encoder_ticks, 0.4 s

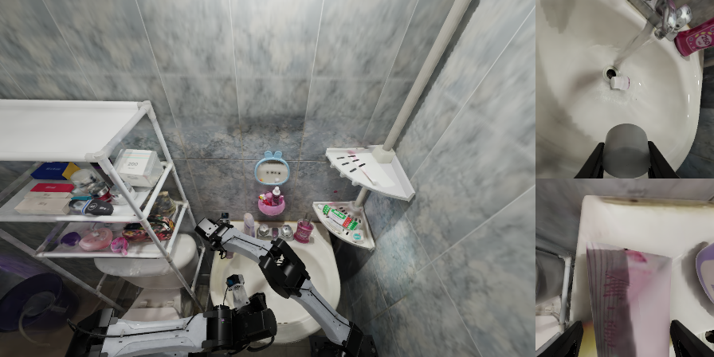R joints 55 144 121 -49 23 50, 374 181 20, 48 0 -88, 2 -100 1, 78. L joints -81 52 27 -37 -35 -98, 129 44 97, 63 -29 -72, 24 -81 53, 37. Camera -79 28 867, 71 -2 -71, -1 -100 2
2670,3687,3421,1488,2308,2612,78,1124,2634,2350,1627,1647,929,37

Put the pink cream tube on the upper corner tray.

2668,3700,3435,1478,2307,2611,19,1124,2634,2350,1627,1647,929,0
